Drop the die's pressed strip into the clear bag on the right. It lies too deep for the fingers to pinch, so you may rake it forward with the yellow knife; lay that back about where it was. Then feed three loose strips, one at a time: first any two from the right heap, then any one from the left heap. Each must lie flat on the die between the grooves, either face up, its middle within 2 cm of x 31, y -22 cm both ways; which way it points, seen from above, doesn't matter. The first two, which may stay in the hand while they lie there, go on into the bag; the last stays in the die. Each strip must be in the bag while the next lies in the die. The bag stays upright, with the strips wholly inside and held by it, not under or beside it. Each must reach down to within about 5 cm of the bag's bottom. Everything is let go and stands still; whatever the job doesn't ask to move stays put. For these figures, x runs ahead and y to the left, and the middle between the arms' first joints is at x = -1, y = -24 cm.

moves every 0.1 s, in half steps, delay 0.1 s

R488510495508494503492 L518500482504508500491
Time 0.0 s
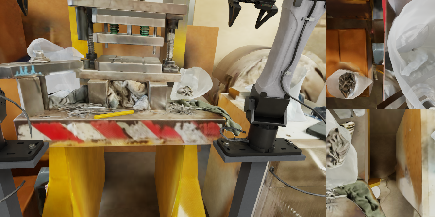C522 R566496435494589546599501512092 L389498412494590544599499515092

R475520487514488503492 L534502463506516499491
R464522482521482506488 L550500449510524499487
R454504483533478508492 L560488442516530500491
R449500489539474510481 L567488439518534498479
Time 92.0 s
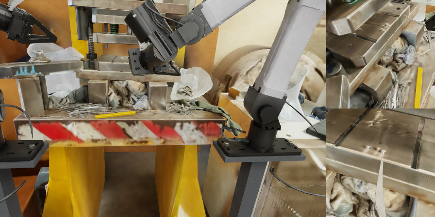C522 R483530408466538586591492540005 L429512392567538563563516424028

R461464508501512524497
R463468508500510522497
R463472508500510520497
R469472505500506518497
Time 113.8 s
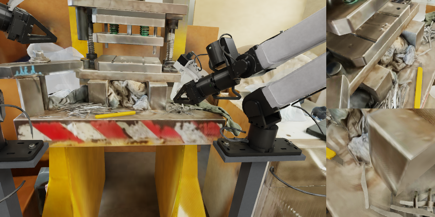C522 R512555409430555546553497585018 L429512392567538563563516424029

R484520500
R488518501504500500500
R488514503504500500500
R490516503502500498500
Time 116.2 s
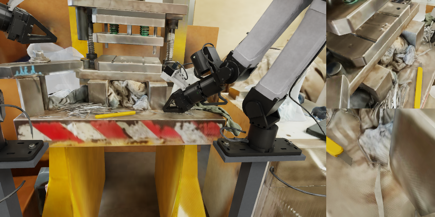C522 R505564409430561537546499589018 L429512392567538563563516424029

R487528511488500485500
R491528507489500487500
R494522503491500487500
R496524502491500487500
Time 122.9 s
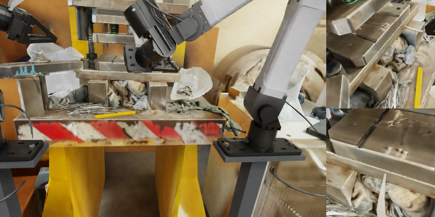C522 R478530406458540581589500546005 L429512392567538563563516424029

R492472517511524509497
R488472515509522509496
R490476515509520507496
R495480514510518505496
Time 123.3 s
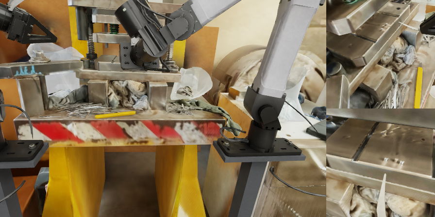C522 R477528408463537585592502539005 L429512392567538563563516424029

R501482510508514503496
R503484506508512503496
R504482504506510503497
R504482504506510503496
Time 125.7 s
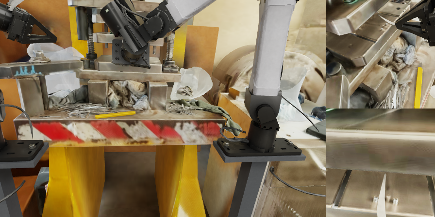C522 R473527421479533592598502522005 L429512392567538563563516424029

R505506529500510498497
R506508523500508498496
R506508523500506498496
R505508525498506498496
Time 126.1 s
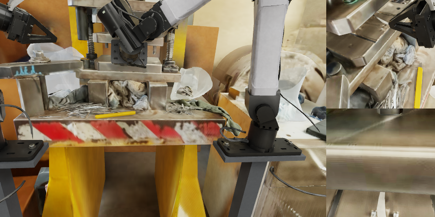C522 R472527424482533593598502518005 L429512392567538563563516424029

R505508525498506498496
R504506519
R503506512
R502508502
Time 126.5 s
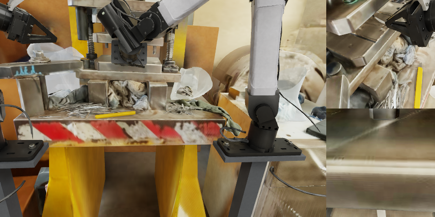C522 R473528427485533593599501515005 L429512392567538563563516424029

R500508498498498498496
R500508498
R502508502
R504508502
R504508502
R504508502
R504508502
R504508502
R504508502
R502508502
R502506500
R500506500
R500506498
R500506498
R498510498
R496514498498500496496
R496514498
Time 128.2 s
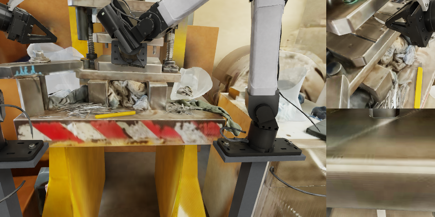C522 R473528427485534593599501515005 L429512392567538563563516424029

R496512500
R498508502498500498514
R498508502498500498511
R498508500498500498508
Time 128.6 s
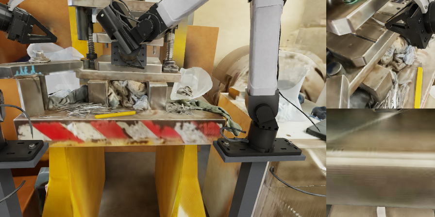C522 R472529427486534593599500515007 L429512392567538563563516424029

R498508500
R498508500
R498508500
R500504502
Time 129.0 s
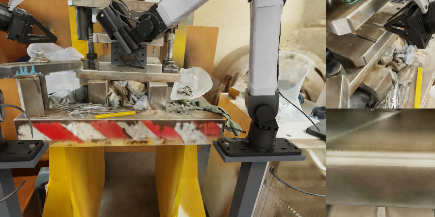C522 R473529427486534593599500515016 L429512392567538563563516424029

R500498502500500500500
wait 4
R505502492500498498500
R511506487
R513506487
R514512485498498496500
R514518485499496494500
R513522487497496492500
R513520489497496492500
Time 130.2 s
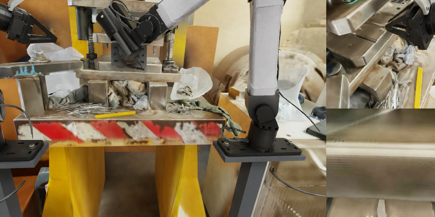C522 R473529426486533593599500515016 L429512392567538563563516424029

R513518491497498494500
R513518491497496494485
R513518491497496494485
R511518491497496494500
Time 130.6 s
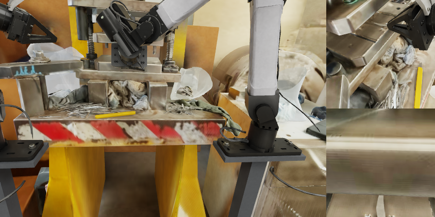C522 R473530426486533594599499515005 L429512392567538563563516424029

R511518491495496493500
R511518491495496493500
R507510493496496496497
R503504494496496498497
R505504494
R503504494
R503504494
R503504494
R505504494
R505504494
R503504494
R503504494
R505504494
R505504494
R503504494
R505504494
R503504494
R506474479498498500497
R508444463502500504497
R524448440494492501497
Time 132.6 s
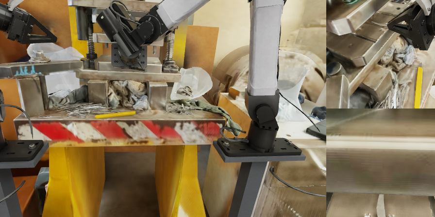C522 R473530426486533594599500514005 L429512392567538563563516424029

R542458428488488501497
R556472427484486500497
R573490435480486496497
R584506443479484492497
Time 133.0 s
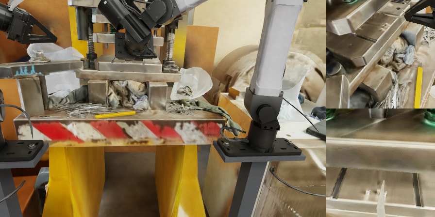C522 R478522415480537591598500521005 L429512392567538563563516424029

R588508451481486492497
R590504471485488492497
R590506487487492493497
R595510500489494491497
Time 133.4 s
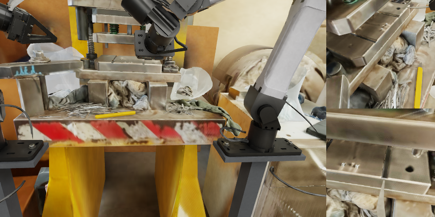C522 R489522410477544587596499526005 L429512392567538563563516424029

R568510501493494491497
R568510503493494491497
R572510502493492493497
R584510505491492493497
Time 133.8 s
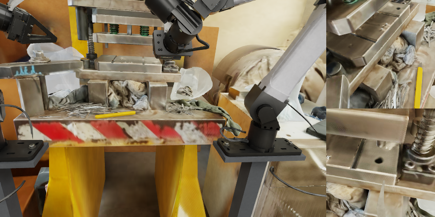C522 R502522410476548584596498528005 L429512392567538563563516424029

R588506503490492495497
R584508503490490495497
R578516500491488493497
R573520516491488493497
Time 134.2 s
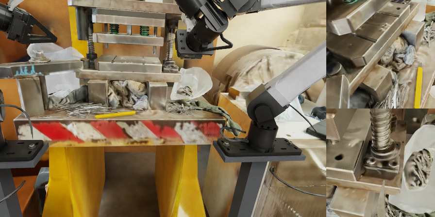C522 R517521413477551583596500527005 L429512392567538563563516424029

R563520529492486497497
R545518531492484499497
R516526536492478499497
R493530548492474501497
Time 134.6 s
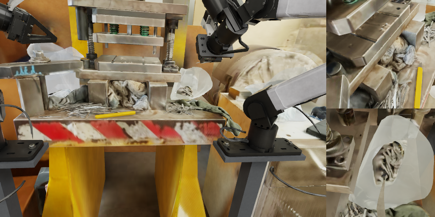C522 R533524419483556581598499521005 L429512392567538563563516424029

R486536561492474501497
R477524546496476504497
R466516553499476506497
R465510563503480508497
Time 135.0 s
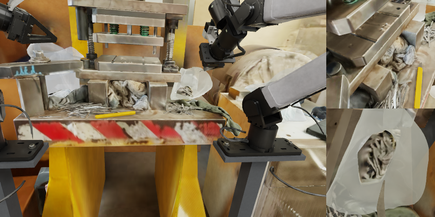C522 R537532426484565574597497524005 L429512392567538563563516424029

R474506574507486511497
R478516576507488509497
R473514570511488509497
R473506566515488512497
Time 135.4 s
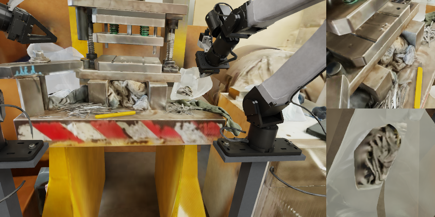C522 R536540435483571569596497526005 L429512392567538563563516424029

R474498552515490512497
R477498544515492510497
R478498538515492510497
R480504534513492509497
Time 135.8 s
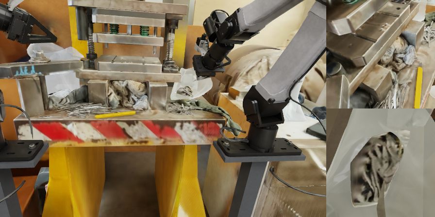C522 R535544441482570569596498527005 L429512392567538563563516424029

R483504530511494507497
R483500526511494507497
R483498524513494507497
R483496524513494507497
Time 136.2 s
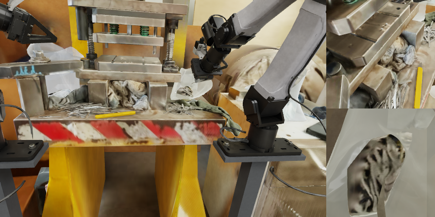C522 R535547444482570569596498527005 L429512392567538563563516424029

R486500523511494507497
R486498523509494507497
R486494517509494507497
R487490513511494507497
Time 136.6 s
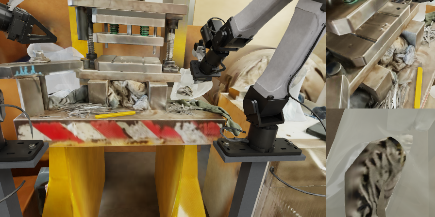C522 R534549446482570570596498527005 L429512392567538563563516424029

R487486513511494507497
R487488511509494507497
R487488509509494507497
R487488509509494507497
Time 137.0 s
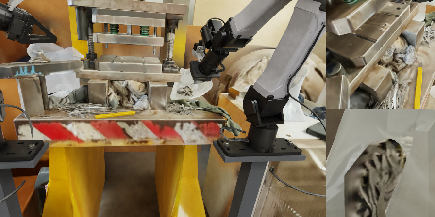C522 R534549446482569570596498527005 L429512392567538563563516424029

R487488509509494507497
R487488509509494507497
R487490509509494507497
R489490507508494505497
R493490507506496505497
R493492505506496503497
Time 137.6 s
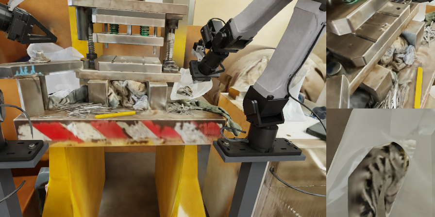C522 R533548447480567571596499528005 L429512392567538563563516424029

R495492506504498502497
R495492506
R496494504
R496494504
R496494504
R496494504
R496494504
R496494504
R496494504
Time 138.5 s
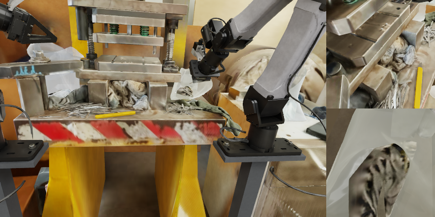C522 R533548447479567571596500529005 L429512392567538563563516424029

R498496504
hold
hold
hold
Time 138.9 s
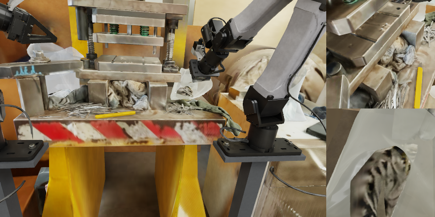C522 R533548447478566572596500529005 L429512392567538563563516424029

hold
R500500500502500500514
R500500500502500500512
R500500500500500500508
hold
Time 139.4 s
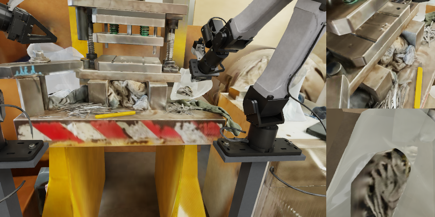C522 R532547448478565572596500529016 L429512392567538563563516424029

hold
hold
R505472476498494500500
R507442454496488500500
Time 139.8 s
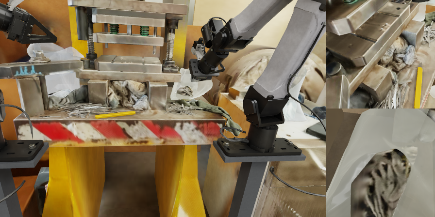C522 R532547448478565572596500529016 L429512392567538563563516424029

R502420426498480500500
R494408409498476500500
R487442398494474497500
R485480392486474495500
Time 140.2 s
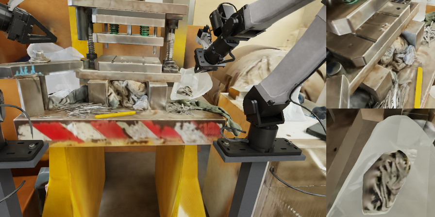C522 R533535439472562573593500536016 L429512392567538563563516424029

R482510387483474492500
R489518412483480492500
R489516414487484493500
R485516410489486493500
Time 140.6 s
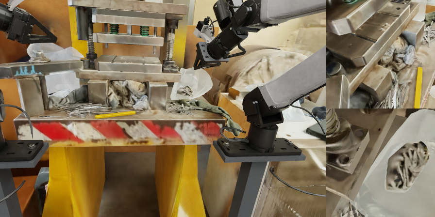C522 R530531426463564568588500548016 L429512392567538563563516424029

R485510412492488495500
R477510429496492498500
R467518446496494498500
R453522451498492498500
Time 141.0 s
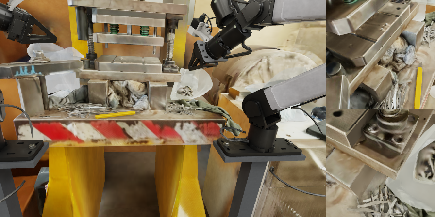C522 R523530415454563562581501559016 L429512392567538563563516424029

R475514471
R469514485502504498500
R455516491504502500500
R435522485504496500500
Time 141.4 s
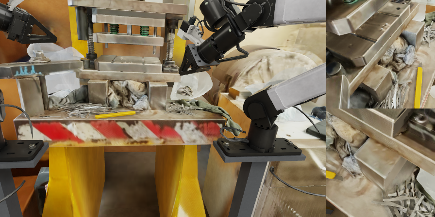C522 R514533406448565555574501568016 L429512392567538563563516424029

R456514495
R454506499507502507500
R444504496509498509500
R427508486507492509500
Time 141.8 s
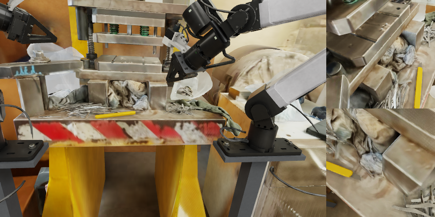C522 R505538403445567551568500573016 L429512392567538563563516424029

R425504488507492509500
R426496492507494511500
R424480494510492515500
R420472496510492517500
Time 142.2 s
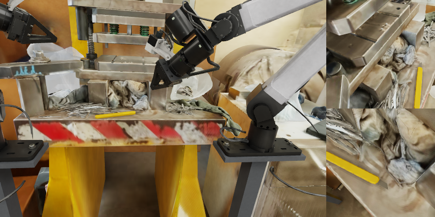C522 R495543399442568545561500579016 L429512392567538563563516424029

R412472491510488517500
R405474484508484517500
R400478477508480517500
R418478481506484517500
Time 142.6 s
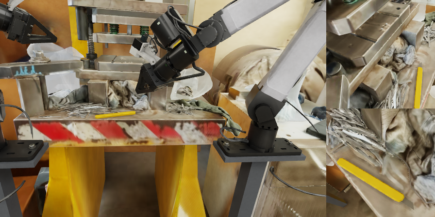C522 R482546396437566541554500584016 L429512392567538563563516424029

R417482483504484515500
R411488483504484515500
R403494482505482513500
R403504482505482513500
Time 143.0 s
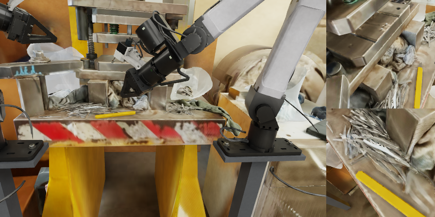C522 R473548394433565537549500587016 L429512392567538563563516424029

R405506486505484513500
R409504488505486513500
R431490491503490512500
R441488492503492512500
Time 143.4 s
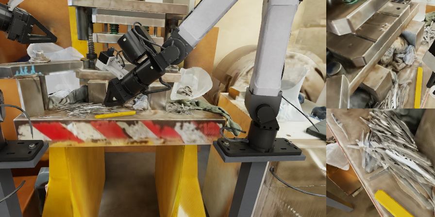C522 R462555392431565532542500591016 L429512392567538563563516424029

R444488494503492512500
R444498494503492510500
R450500493503492506500
R457496491501494506500
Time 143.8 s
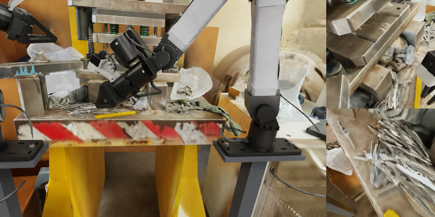C522 R455557392428563530539500592016 L429512392567538563563516424029

R459490492501494508500
R461490492501494508500
R465494492501494506500
R469494493501496506500
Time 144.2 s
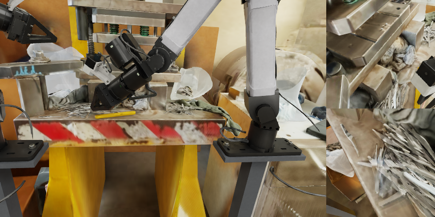C522 R452559392428563529537501593016 L429512392567538563563516424029

R479492494
R486490497502500504500
R486490497
R488490497
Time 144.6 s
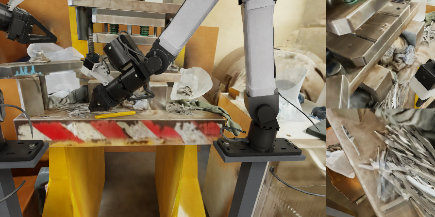C522 R450560392427562528537501593016 L429512392567538563563516424029

R488490497
R488492497
R488490495
R488490497
R488492497
R488490497
R488490497
R488492497
R488492497
R488490495
R488490497
R467492505
R446496512501500506500
R436502517
R442510516500502502500
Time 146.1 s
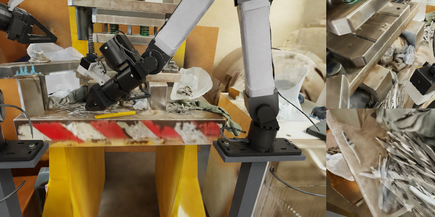C522 R448560393427562528537501593016 L429512392567538563563516424029

R459504510
R467504507
R477512504500500498500
R484514502
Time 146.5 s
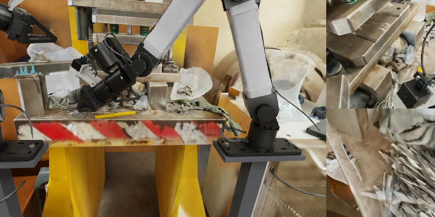C522 R441562394426561528537501593016 L429512392567538563563516424029

R484514502
R486512503500500498500
R484510502
R486504503
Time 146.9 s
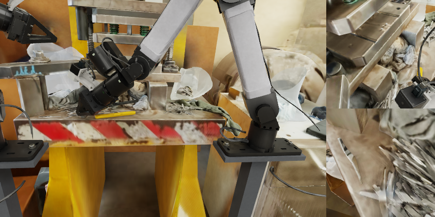C522 R440565394427563528537501593016 L429512392567538563563516424029

R488500503
R492500501500500500500
R496504500
R500506498500500498500
R502508498
R502508498
R502508498
R502508498
R502508498
R502508498
R502508500
R502508500
R502508500
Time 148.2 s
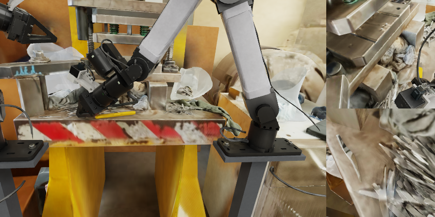C522 R440566394428564528537501593016 L429512392567538563563516424029

R502506500
R502504500
R502504500
R502504500
R502504502
R502504502
R502504502
R502504500
R502504500
R502504500
R503502506
R505502513500504500500
R505502511
R503502508
R504502504500502500485
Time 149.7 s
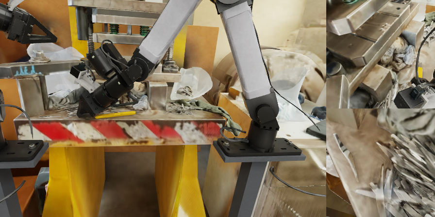C522 R440566395428564528537500593016 L429512392567538563563516424029

R502500504500502500485
R502500504
R502502504
R502500504
R502500502
R502502500
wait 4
R508484497498500498497
R517468494499500494497
R541448494500510498497
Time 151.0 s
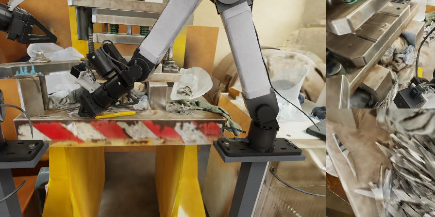C522 R441566395428564528537500593005 L429512392567538563563516424029

R565430497500520500497
R582410509505532507497
R579394516511542513497
R574394526514548518497
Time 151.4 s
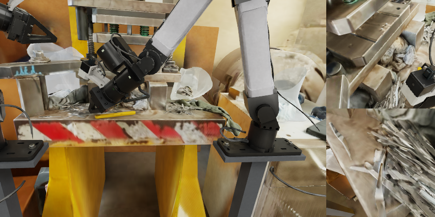C522 R450561394431565533543500590005 L429512392567538563563516424029

R571400534516552518497
R569412533516554516497
R569420529517554514497
R565414531516554516497
